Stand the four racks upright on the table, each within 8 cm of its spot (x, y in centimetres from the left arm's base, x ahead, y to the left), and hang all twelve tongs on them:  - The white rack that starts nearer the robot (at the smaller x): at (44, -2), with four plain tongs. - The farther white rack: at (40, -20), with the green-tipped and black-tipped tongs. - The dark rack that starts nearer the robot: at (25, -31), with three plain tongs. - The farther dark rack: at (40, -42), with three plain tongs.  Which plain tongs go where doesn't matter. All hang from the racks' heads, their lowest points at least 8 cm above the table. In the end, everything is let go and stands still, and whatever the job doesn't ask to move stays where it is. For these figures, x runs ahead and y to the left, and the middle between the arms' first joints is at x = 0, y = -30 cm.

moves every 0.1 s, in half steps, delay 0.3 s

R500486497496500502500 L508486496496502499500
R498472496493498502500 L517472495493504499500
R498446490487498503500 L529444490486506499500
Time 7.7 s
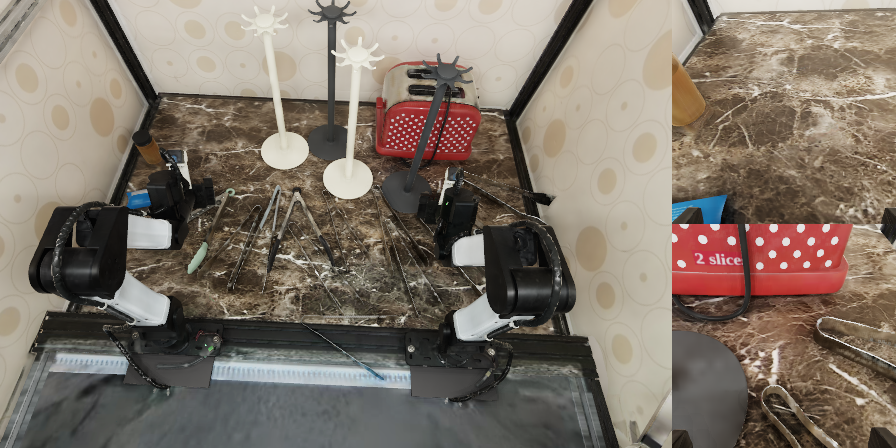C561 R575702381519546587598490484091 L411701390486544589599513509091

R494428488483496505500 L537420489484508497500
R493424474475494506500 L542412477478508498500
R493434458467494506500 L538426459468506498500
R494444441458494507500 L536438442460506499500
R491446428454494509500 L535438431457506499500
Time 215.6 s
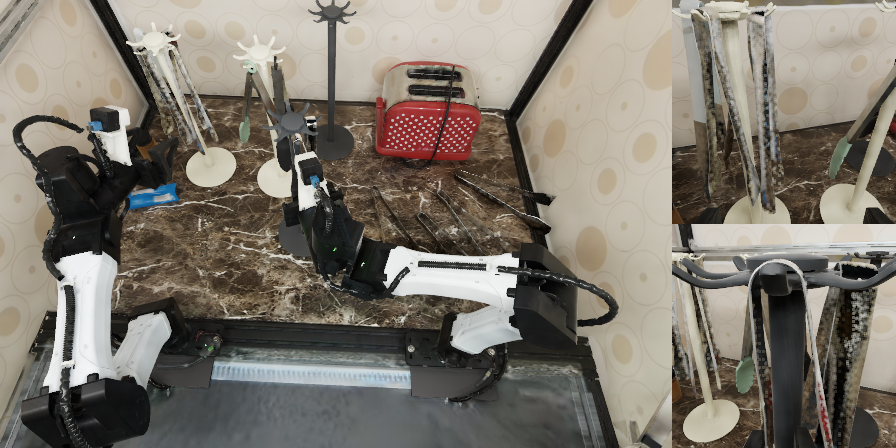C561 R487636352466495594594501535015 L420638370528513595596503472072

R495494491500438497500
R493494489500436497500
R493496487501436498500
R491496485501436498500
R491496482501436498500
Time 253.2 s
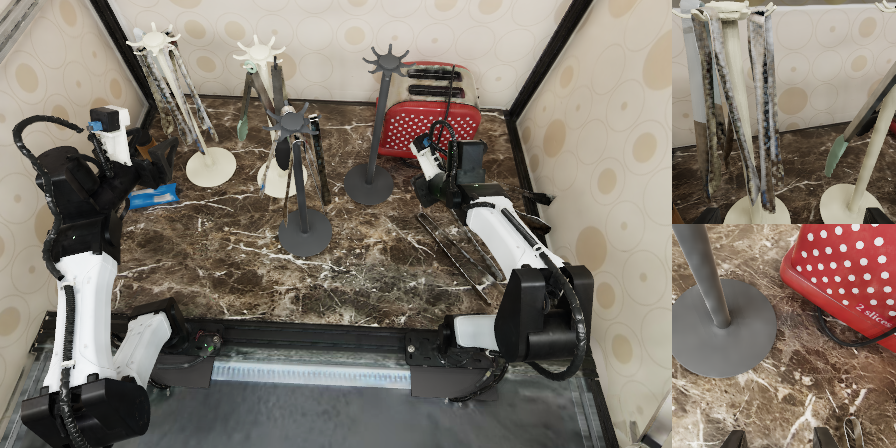C561 R555681378477571567587485546034 L420638370528513595596503472073

R554558423438488475500
R550554425440488475500
R538546433451490481500
R532542438456492485500
R527536444459492487500
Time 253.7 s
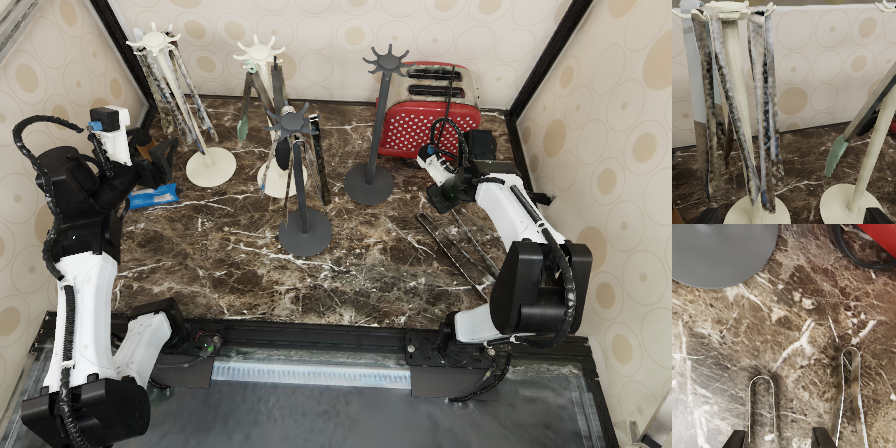C561 R565689371486590541582488555033 L420638370528513595596503472073

R526532452462494487500
R524530455465494490500
R518524458471496492500
R515524459469496493500
R514524460469496493500
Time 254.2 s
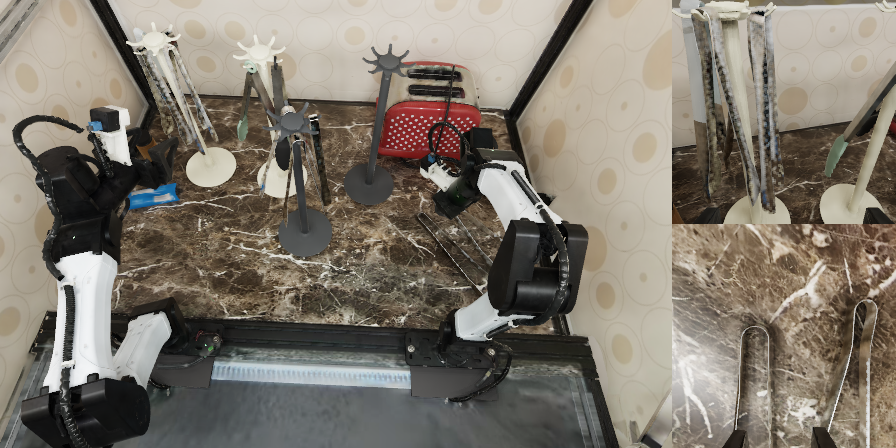C561 R570693367493597525579490561033 L420638370528513595596503472073

R516526461469496493500
R514526460469496493500
R510520462474498494500
R508514465478498498500
R505512468481498498500
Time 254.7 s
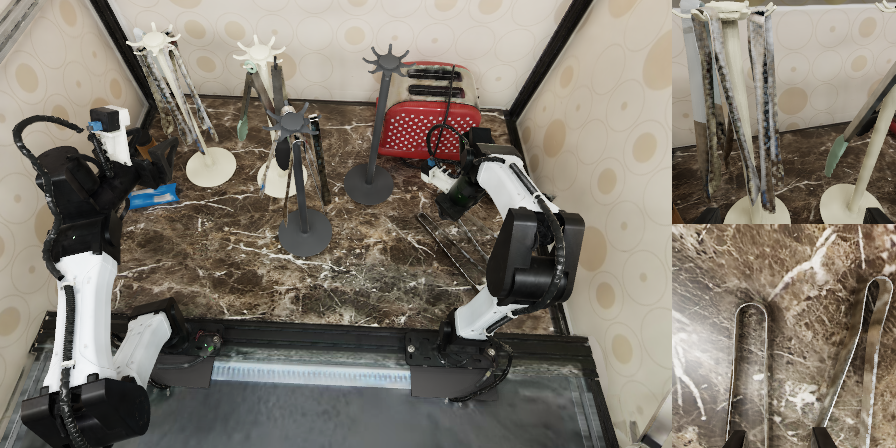C561 R573696365496599516577493563033 L420638370528513595596503472073

R502512468483500499500
R501512470483500499500
R501512470483500499500
R501510473484500500500
R501506480489500501500
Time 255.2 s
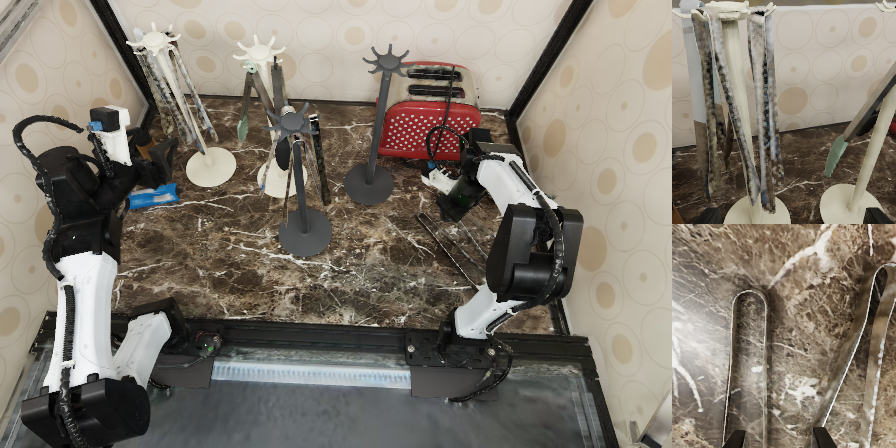C561 R574696364498599512576494564033 L420638370528513595596503472073

R502502488
R501500496
hold
hold
hold
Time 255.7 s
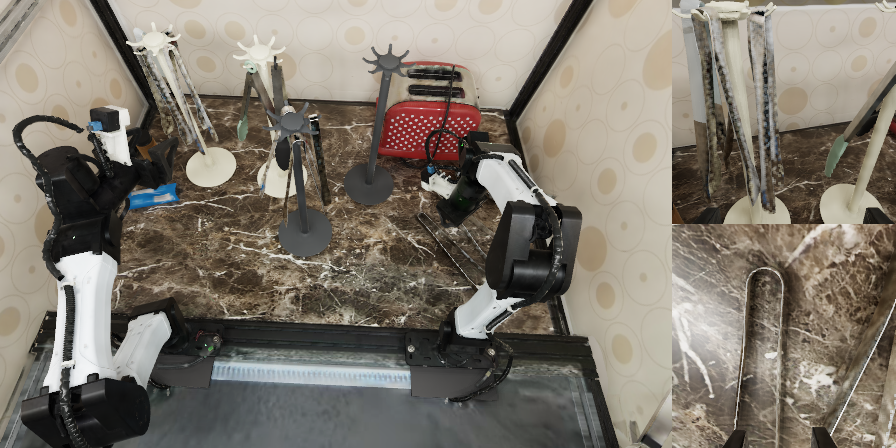C561 R574698360498600505577498564033 L420638370528513595596503472073

hold
R503516503503504500492
R506532505506508499492
R506546502504510501491
R504554498503510500495
R499548502503506500500
R493544505
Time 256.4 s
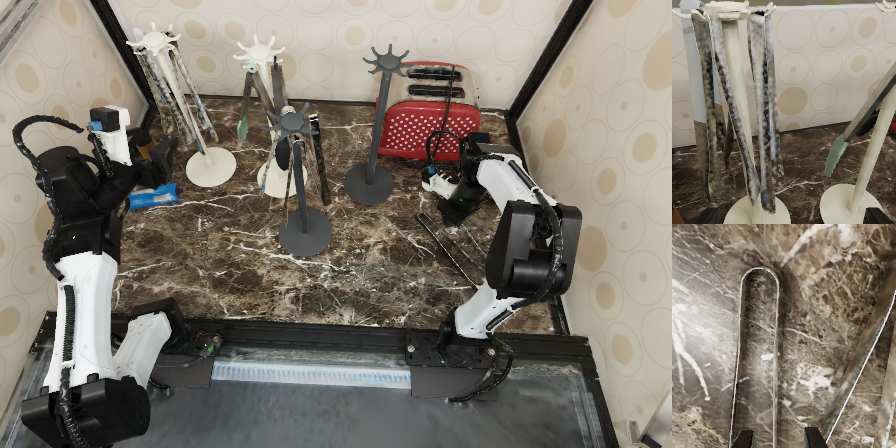C561 R574698361498600506577498564026 L420638370528513595596503472073

R495538506
R496536505
R496532502
R496530499
R494528495500502500500
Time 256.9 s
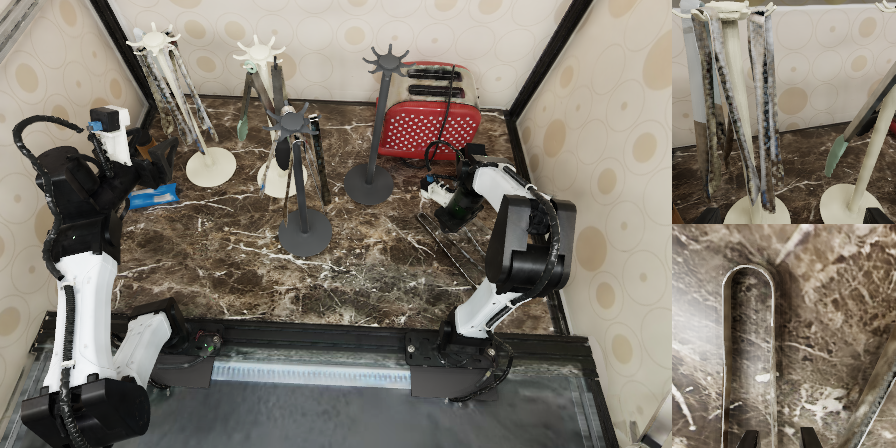C561 R575707360498600506578498562021 L420638370528513595596503472073

R495528493
R493528492497500500500
R493522492
R493516492
R493512492
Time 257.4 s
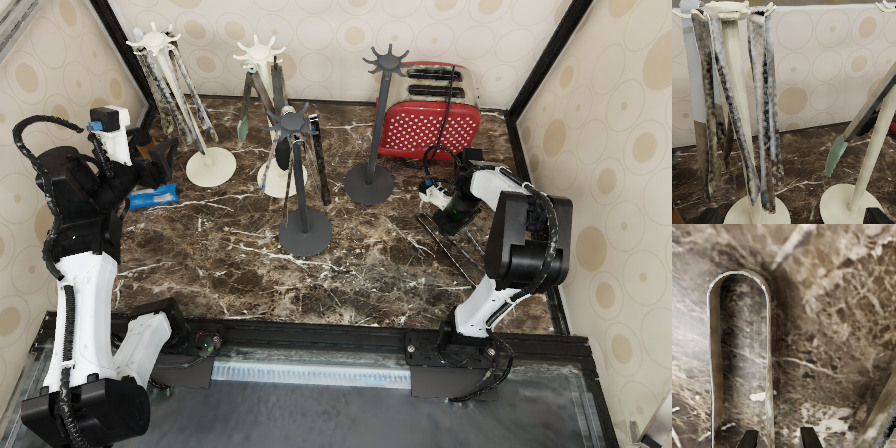C561 R575711361498600506579497562021 L420638370528513595596503472073

R493510492
R493510492
R493510492
R495508493
R497504497
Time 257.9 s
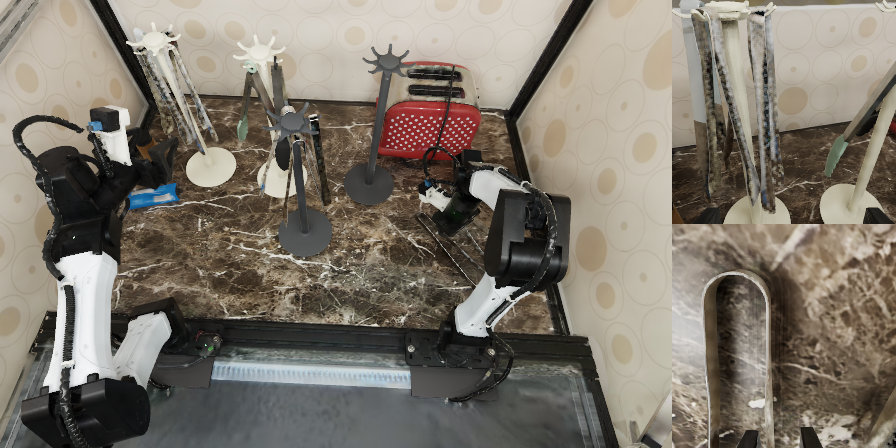C561 R575712361498600506579498562021 L420638370528513595596503472073

hold
hold
hold
hold
R501500498500500500480
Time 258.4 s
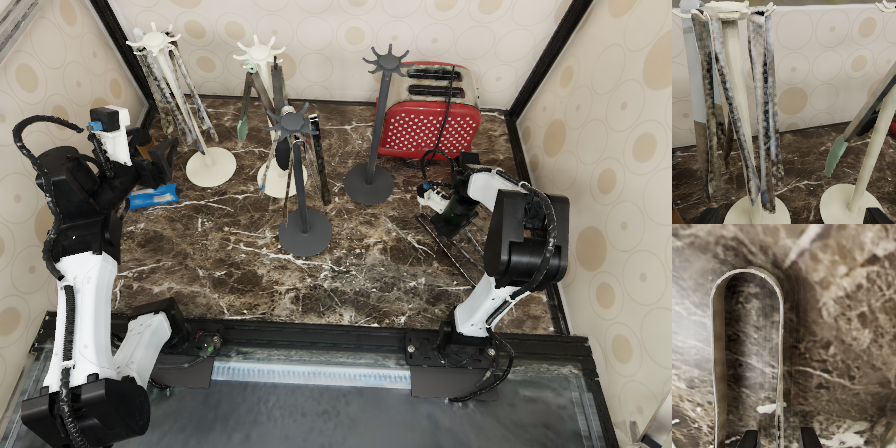C561 R574713360498600505579498562021 L420638370528513595596503472073

R501500498500500500480
R500500500500500500494
hold
hold
hold
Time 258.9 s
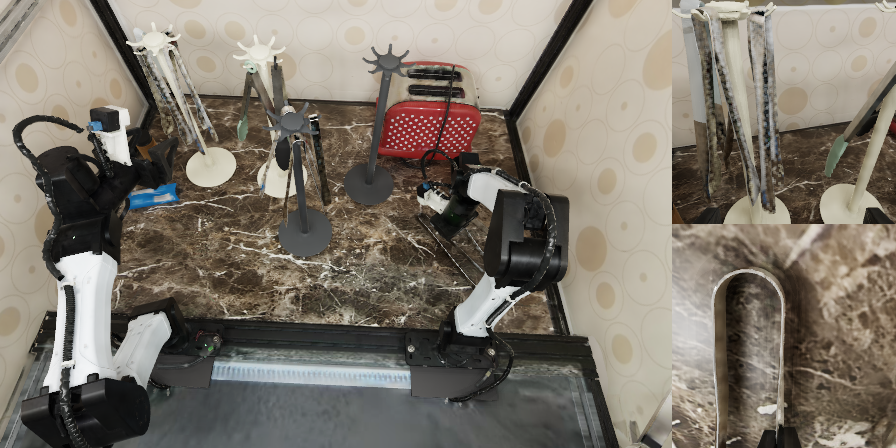C561 R574713360498600505579498562004 L420638370528513595596503472073

R500476500
R501452498
R500426500
R499404504506502499498
R487382507517506498498
R473372501522510498498
R460360499531512499498
R455352502536516500498
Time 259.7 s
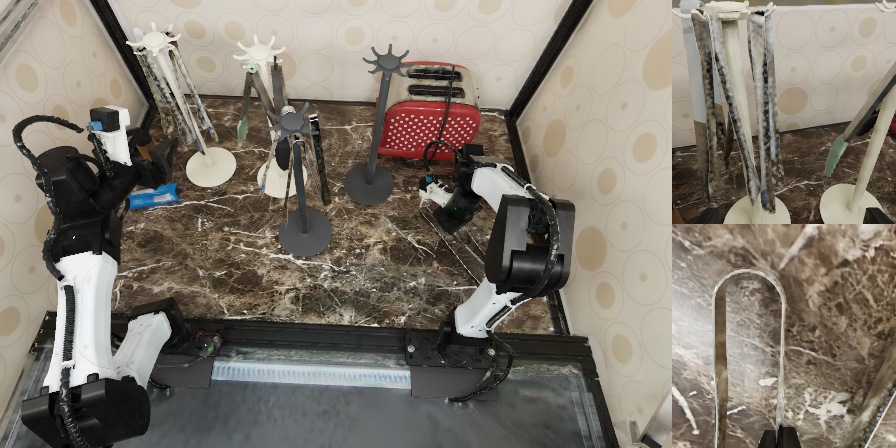C561 R574705361498600507579497561003 L420638370528513595596503472073

R453360504542520503498
R451372507545522505498
R454392509548524508498
R456400516551524510498
R459408526554524513498
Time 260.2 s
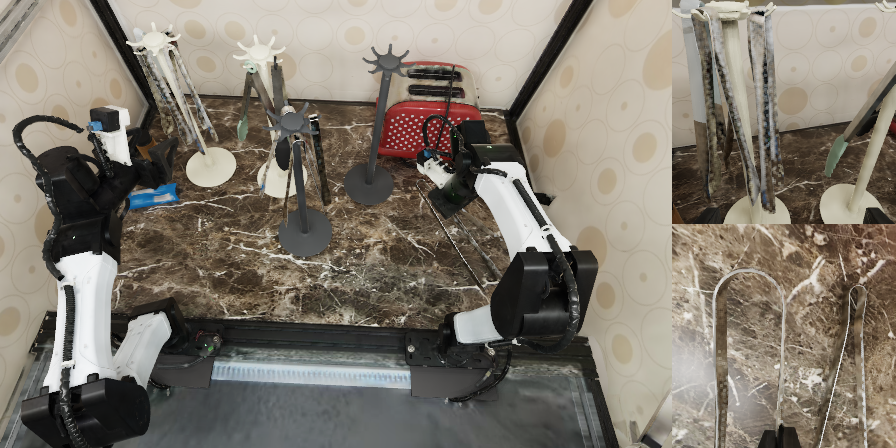C561 R564680361499595530582483555003 L420638370528513595596503472073

R458414533557522515498
R460420534557522515498
R460420537559522516498
R460414540562524519498
R462408541565524521498
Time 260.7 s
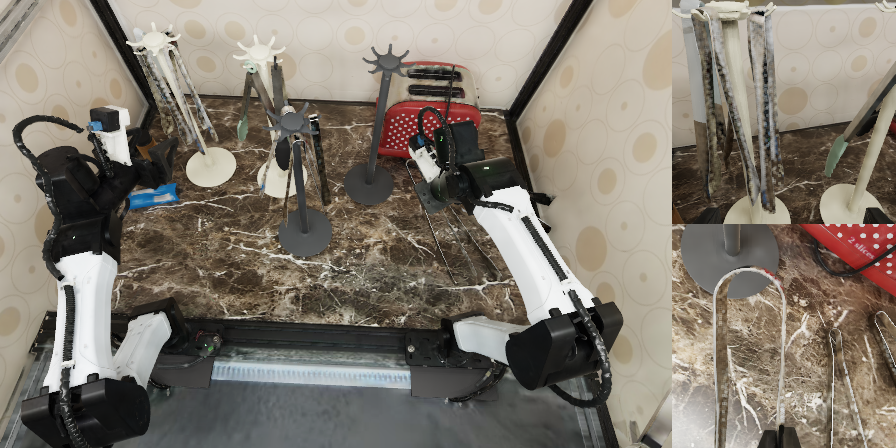C561 R553665361497584555587475542003 L420638370528513595596503472073

R465402541565524524498
R466396542567524526498
R467390541567526528498
R467384538569526530498
R470380535569526532498
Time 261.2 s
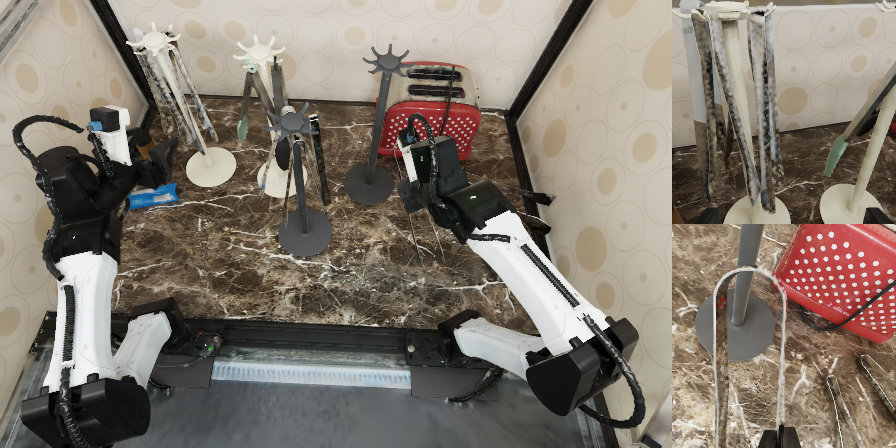C561 R543657363496564577592472528003 L420638370528513595596503472073

R474374533570526534498
R475370534569528535498
R478368534568530537498
R479372542565530540498
R484380546563532540498
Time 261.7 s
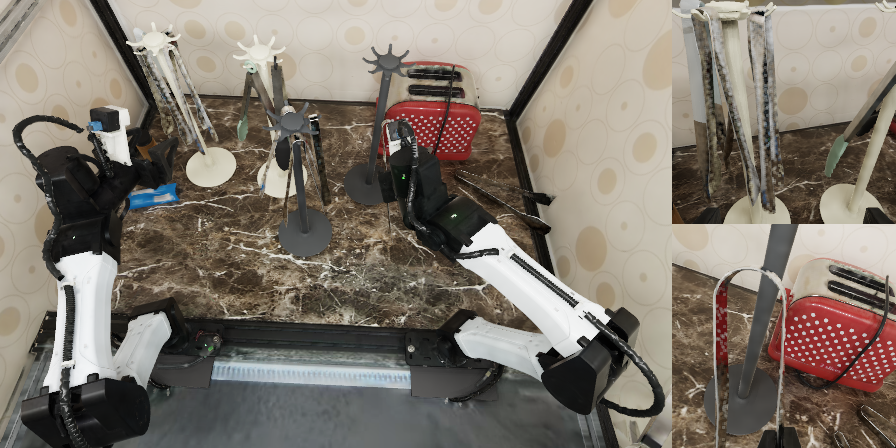C561 R534646367497537593596475513003 L420638370528513595596503472073

R495392547556530535498
R504400547550528533498
R513412528541520528498
R516420513532514524498
R517426501525508520498
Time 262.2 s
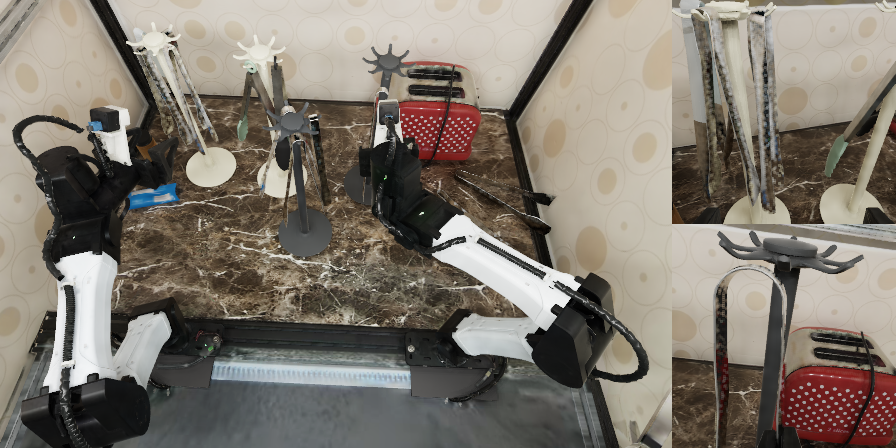C561 R527634376507509599599488494003 L420638370528513595596503472073

R516438500520508516498
R514446498517506514498
R513446500516506513498
R510452500514504511498
R508462499511502509498
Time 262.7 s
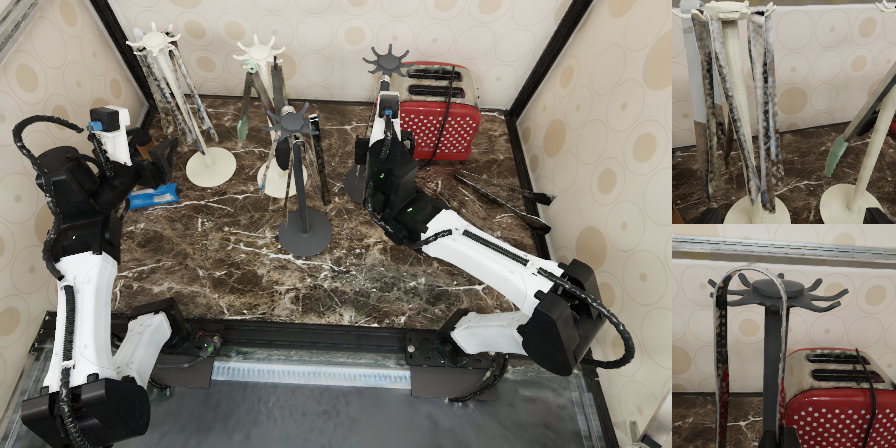C561 R526630378511501599599494489003 L420638370528513595596503472073

R504482498506500505498
R501496498
hold
hold
hold
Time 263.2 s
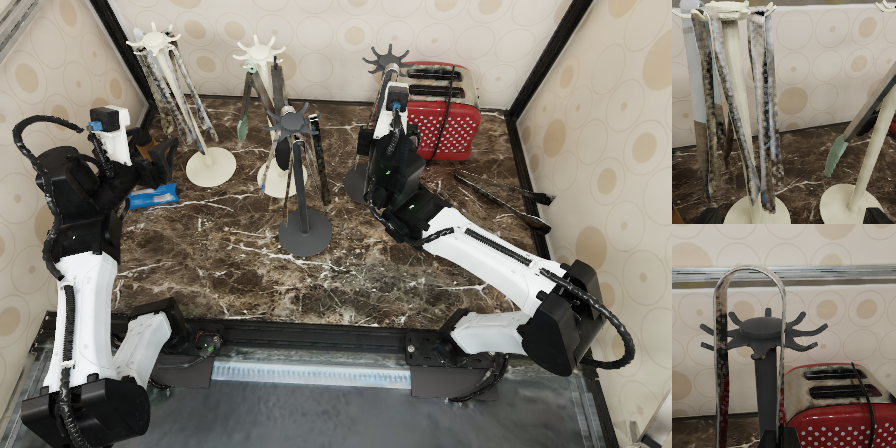C561 R528624379514494599599500486003 L420638370528513595596503472073

R498498509
R495494519
R494494523
R489502527
R486514527495494496498
R486516527495494496498
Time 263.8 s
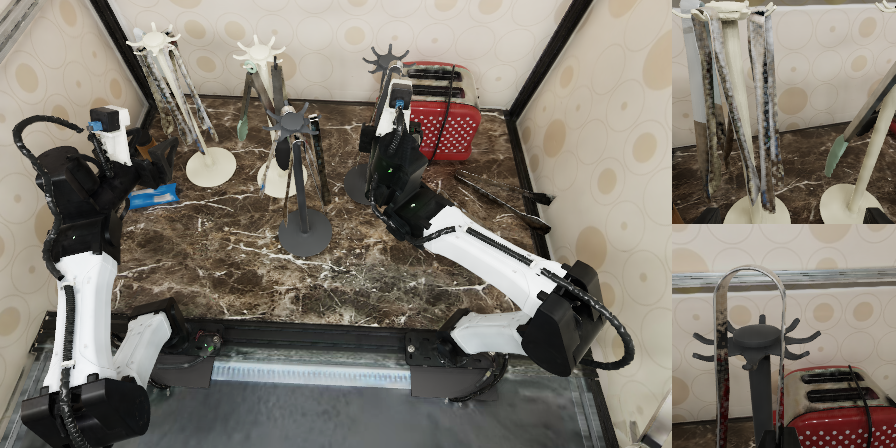C561 R529622379516493599599502485003 L420638370528513595596503472073

R488514531495494496498
R488512534497496497498
R488520537497496497498
R486528537497494497498
R486538527497494497498
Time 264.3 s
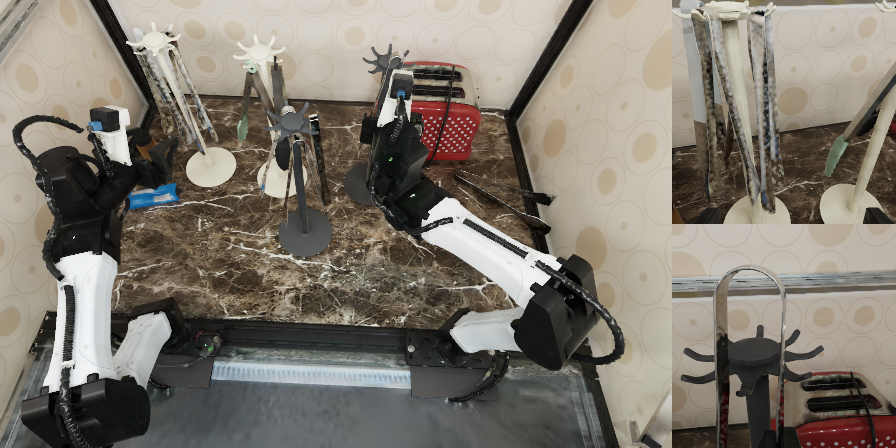C561 R530621384516493599599501484003 L420638370528513595596503472073

R487542520498494496498
R486538512498494496498
R487548510495496493498
R488550508493496492498
R488552508495496491498
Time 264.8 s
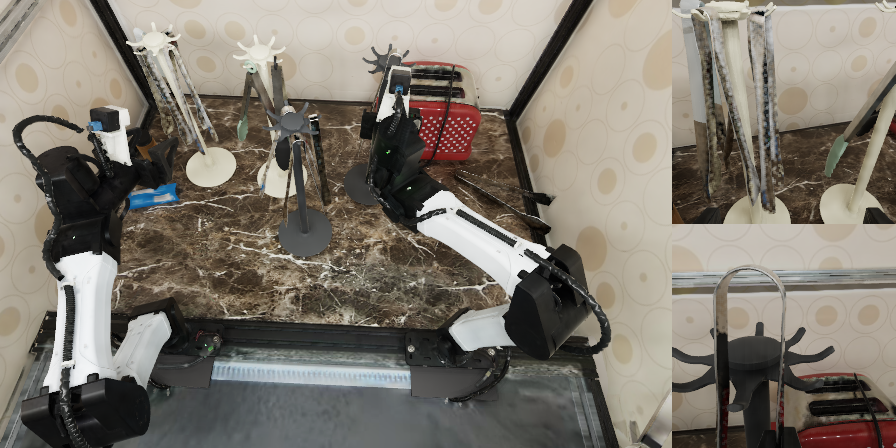C561 R530624388515493599599501485003 L420638370528513595596503472073

R491550508495498491498
R491544508495498493498
R491542508495498493498
R492542507495498493498
R492546507495498493498
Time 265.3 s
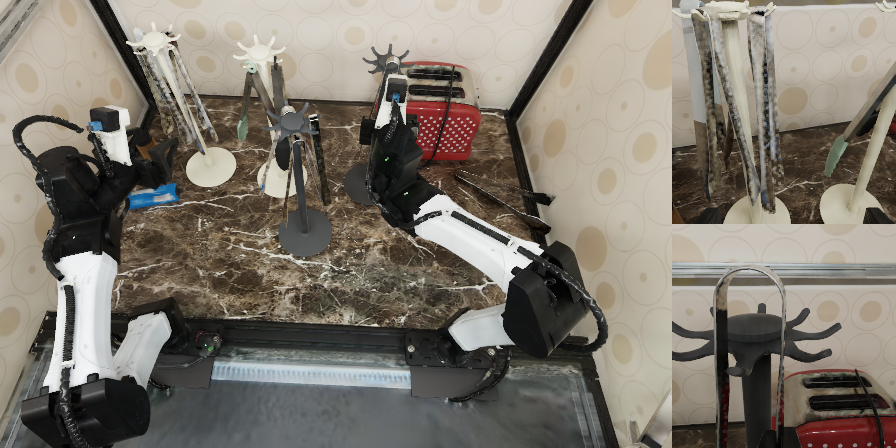C561 R530628388515493599599498485003 L420638370528513595596503472073

R492544507494496495498
R491538508494496495498
R489532507494496495498
R489530507495498496498
R489530507495498496498
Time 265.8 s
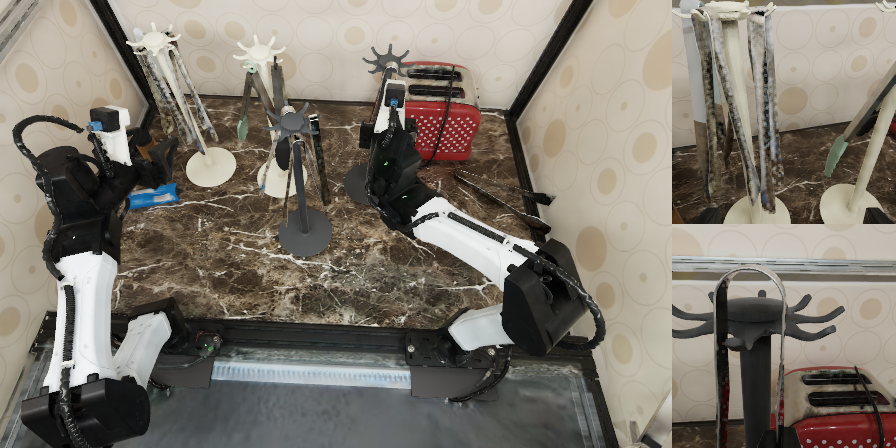C561 R530630388515493599599497485003 L420638370528513595596503472073

R491530505494498495498
R492528504494498495498
R493518502
R496510502
R497506500
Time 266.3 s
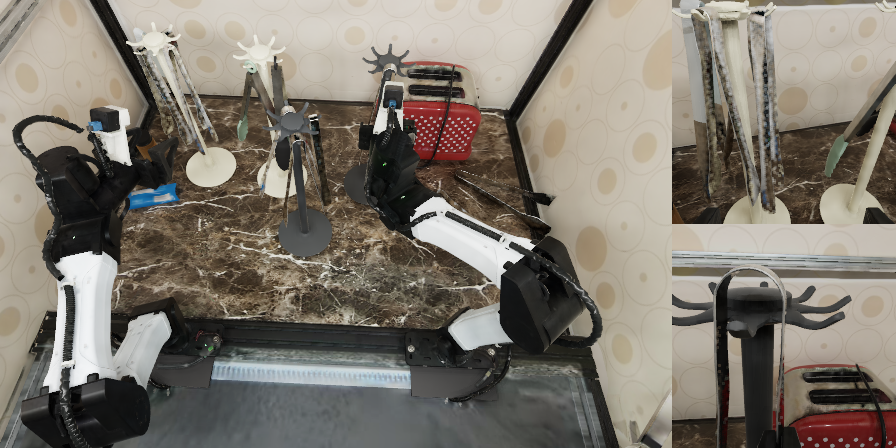C561 R529632389514493599599496485003 L420638370528513595596503472073

hold
hold
hold
hold
R500502500500500500514
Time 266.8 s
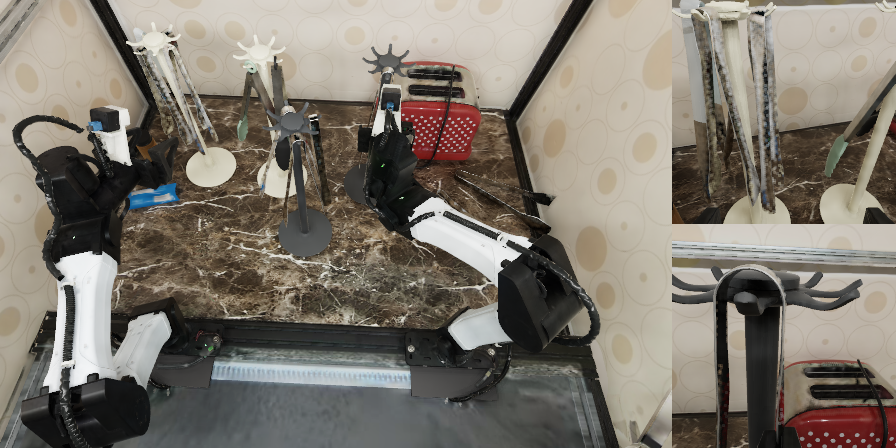C561 R529634389514494599599495486003 L420638370528513595596503472073

R500500500500500500513
R500500500500500500510
hold
hold
hold
R504502501501492506500
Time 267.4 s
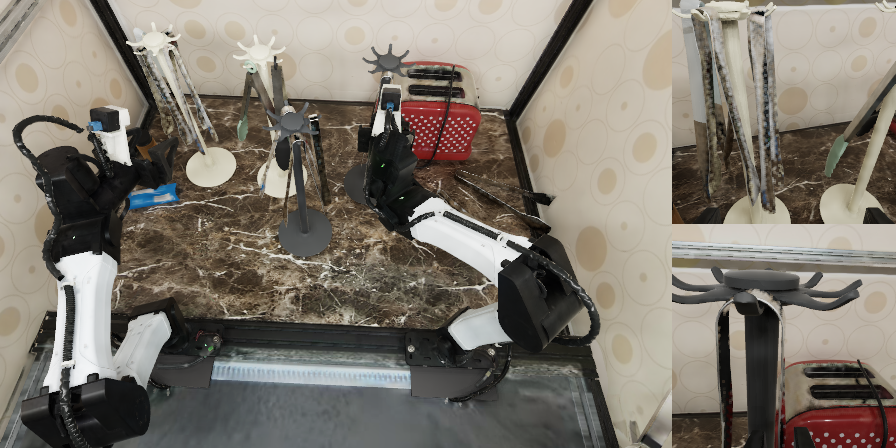C561 R529634389514494599599495486015 L420638370528513595596503472073

R507500501501486511500
R513498503500474510500
R519490502501464508500
R517486504501456506500
R509492505499450504500
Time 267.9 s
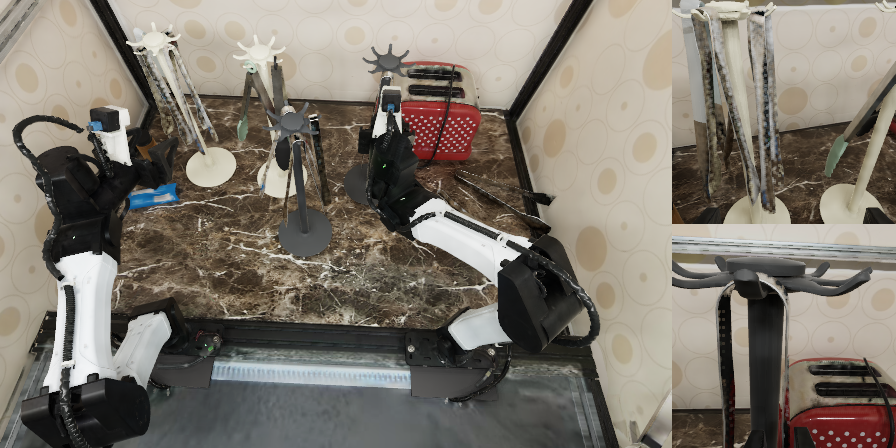C561 R529636390510495599599496490015 L420638370528513595596503472073

R499496507497448503500
R491502508496446502500
R488502506497444500500
R488500506497442500500
R487500507497440500500
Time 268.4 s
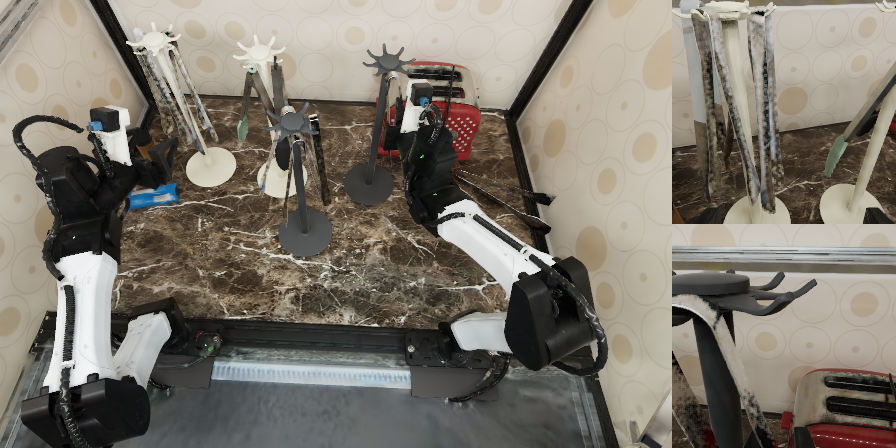C561 R537634393488495599599499512015 L420638370528513595596503472073

R484500510496438499500
R480494512497436500500
R478486511497436500500
R478486511499436502500
R478486508499438502500
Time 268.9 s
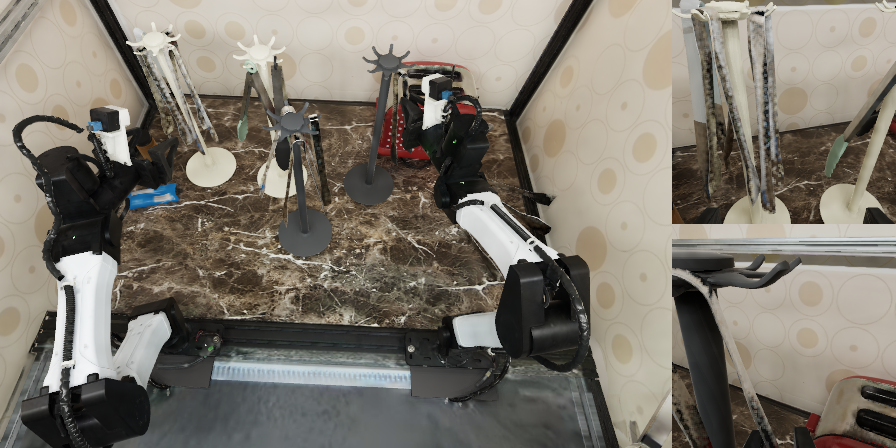C561 R540636397458497591591498542015 L420638370528513595596503472073

R480486499499452502500
R481486498499458502500
R483484499500460500500
R489486507498462499500
R492490509497464500500
